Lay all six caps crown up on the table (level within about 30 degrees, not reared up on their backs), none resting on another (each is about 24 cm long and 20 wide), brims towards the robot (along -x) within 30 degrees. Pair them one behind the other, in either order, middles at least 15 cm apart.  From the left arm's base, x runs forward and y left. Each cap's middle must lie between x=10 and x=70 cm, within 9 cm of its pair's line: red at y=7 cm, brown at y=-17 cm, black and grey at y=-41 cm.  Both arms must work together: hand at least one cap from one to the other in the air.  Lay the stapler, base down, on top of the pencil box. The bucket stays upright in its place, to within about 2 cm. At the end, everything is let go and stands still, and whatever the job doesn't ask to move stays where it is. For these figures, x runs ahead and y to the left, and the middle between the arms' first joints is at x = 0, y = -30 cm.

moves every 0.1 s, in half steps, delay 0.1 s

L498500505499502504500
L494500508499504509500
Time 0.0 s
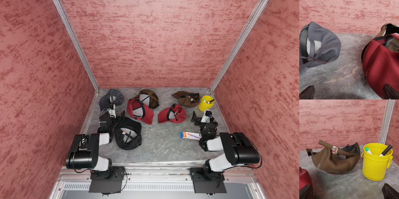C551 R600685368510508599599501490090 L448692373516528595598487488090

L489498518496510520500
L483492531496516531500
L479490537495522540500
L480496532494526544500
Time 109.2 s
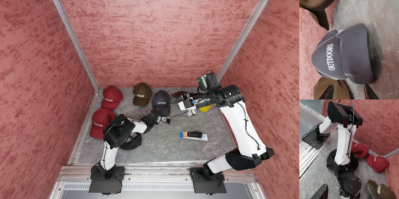C551 R531617325411545493470453583048 L524707380538550578490586450039

L432488506457474473500
L437476503458474470500
L439472502459472468500
L440468498461472467500
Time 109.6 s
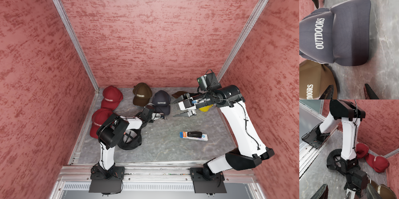C551 R531617325411545493470453583048 L512709381533563571506573432039

L439468496461470467500
L438466492462470464500
L440462491464470464500
L439456487464470464500
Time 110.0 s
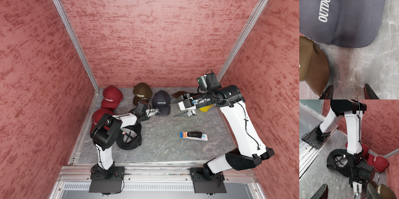C551 R531617325411545493470453583048 L501708381532571563528557422039

L439452487466470463500
L438450486466470463500
L435450482466470463500
L435454478466470463500
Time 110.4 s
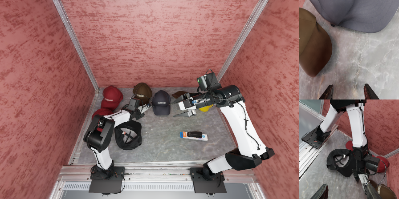C551 R531617325411545493470453583048 L490704381533576556549537421039

L434456474467470465500
L436458469467470465505
L438460467467470465505
L441462463465470466500
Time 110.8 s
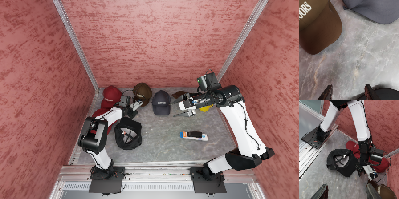C551 R531617325411545493470453583048 L479702379535579550565518426041

L443464463465470468500
L446464460465470468500
L448466454465470468500
L451466451465468468500
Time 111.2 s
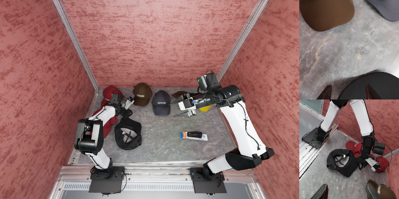C551 R531617325411545493470453583048 L468700375538582543579495438044

L453466451465468468500
L460466451465468468500
L461466450467470467500
L466464450467470467500
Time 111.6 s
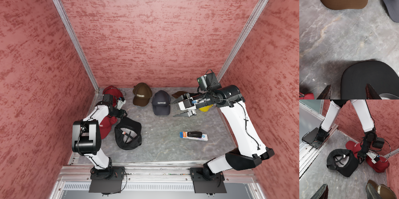C551 R531617325411545493470453583048 L458699369543583535587472459044

L470464449467470467500
L484464461478478474500
L491468463478480474500
L494468464479480476500
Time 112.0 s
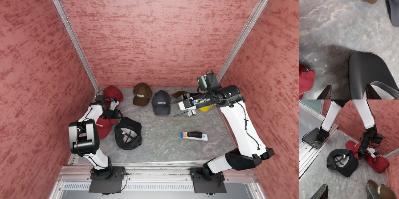C551 R531617325411545493470453583048 L451698364548582530588457478044

L491468467481480477500
L490470470481480477500
L495472472484482478500
L497474473484482478500
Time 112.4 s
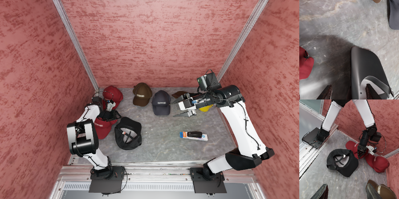C551 R531617325411545493470453583048 L449697361552581527585448492044

L501474478487486481500
L504480480488486483500
L507486478488486483500
L509488482488490485500
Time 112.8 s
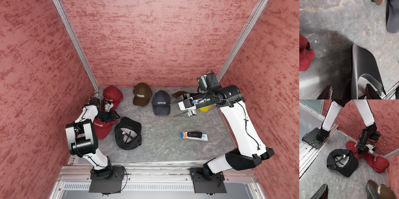C551 R531617325411545493470453583048 L448697359555579527582442502044

L511492482489492487500
L509492484492496490500
L509492482492498490500
L509494482495498491500
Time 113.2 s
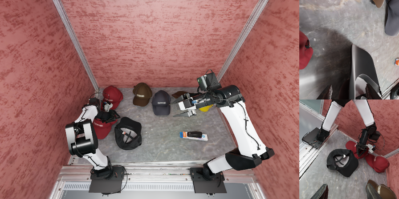C551 R531617325411545493470453583048 L448696359557578528580440506044

L509494482495498491500
L507494483495498493500
L504492486496500495500
L503490490
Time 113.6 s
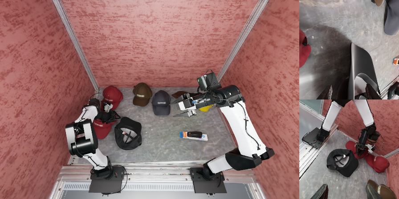C551 R531617325411545493470453583048 L449697358558577527578438508044

L502492493
L501492497
L500492500
L499494503
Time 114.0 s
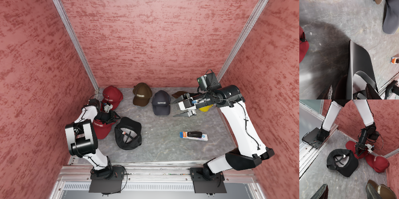C551 R531617325411545493470453583048 L449696357559576526577437509044

L499496503
hold
hold
L499498504
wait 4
R495504504502498499500 L507506502
R489506506504494499500 L515514499502500499500
R482510510506492500500 L532530500503500497500
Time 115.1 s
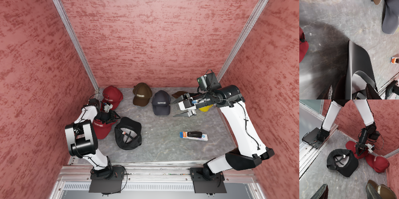C551 R530617325411545493470453583048 L449695357559576526578437508044

R478514516509490501500 L545544501503500497500
R480514515509490501500 L551550508
R481512517511492502500 L546548516
R482510517510494503500 L530538519
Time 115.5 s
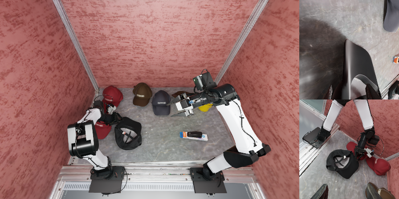C551 R528618326411545489466452581048 L455701357560576526578437505044

R484506514510494503500 L522536516
R489506512507496502500 L511532509497496497500
R491508511 L509530501495496498500
R494506508 L507530495492496496500
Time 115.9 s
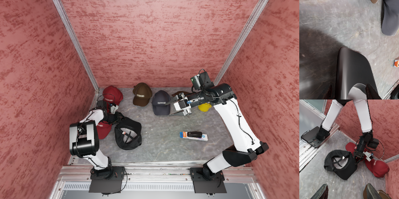C551 R526619327411545489465450579048 L458702360560574530577437503044

R496504506 L506528494490498497500
R496504506 L507528491490498497500
R496504506 L507526491490498497500
R498506505 L508524493493498498476
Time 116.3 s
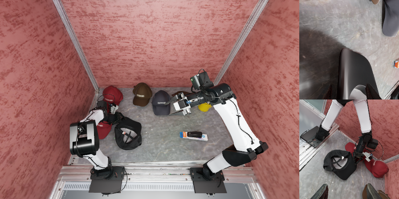C551 R526619327411545489465449579048 L458703360560574530577437503044

R499506504 L507516495495500498476
R499504503 L504508501497500499480
L503504501500500500492
L503502501500500500491
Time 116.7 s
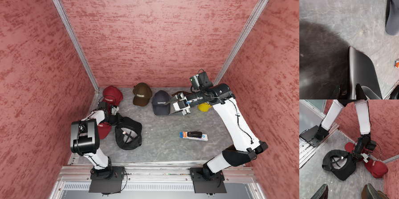C551 R525619328411545489464448578048 L459706359560575528577436506015

L503502501500500500495
L499504498499500503490
L499506498497498503490
L499498498497498503491
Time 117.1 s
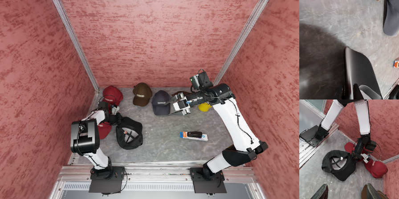C551 R525619328411544489464448578048 L460705360561574529576435505010

L497488497
L497462497
L497438497
L500410500506502504491
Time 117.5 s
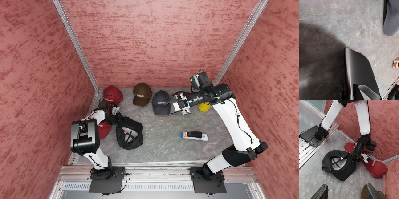C551 R525619328411544489464448578048 L460704360562574528576435506010

L502394499512504504491
L513390494525508506492
L520396491534514507492
L529412486541518509492
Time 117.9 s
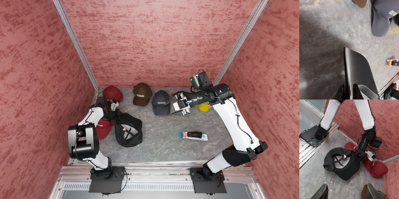C551 R525619328411545489464448578048 L461692360561573531577436501010

L530424490548520509492
L530436490551522508492
L530442494556522508492
L531438498560524507492
